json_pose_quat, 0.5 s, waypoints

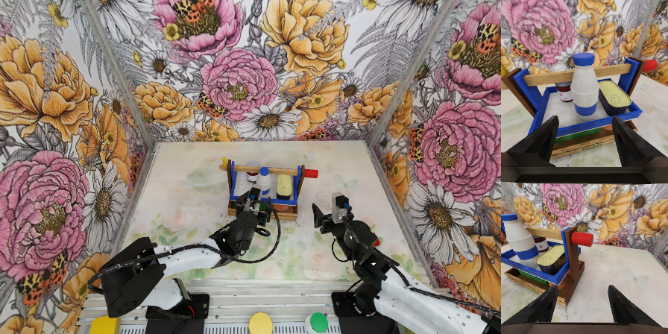R 272 -189 190, 96 23 -17, 23 -97 1, 73. L 298 37 199, 93 -32 -16, -32 -95 -1, 73. Camera -126 71 889, 63 -1 -78, -1 -100 0
{"right": {"position": [0.272, -0.189, 0.190], "rotation": [0.074, -0.760, -0.092, -0.639], "gripper": 0.073}, "left": {"position": [0.298, 0.037, 0.199], "rotation": [0.102, 0.751, -0.128, 0.640], "gripper": 0.073}}

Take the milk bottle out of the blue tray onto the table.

{"right": {"position": [0.272, -0.188, 0.188], "rotation": [0.074, -0.762, -0.094, -0.637], "gripper": 0.072}, "left": {"position": [0.365, 0.015, 0.177], "rotation": [0.107, 0.752, -0.128, 0.638], "gripper": 0.072}}
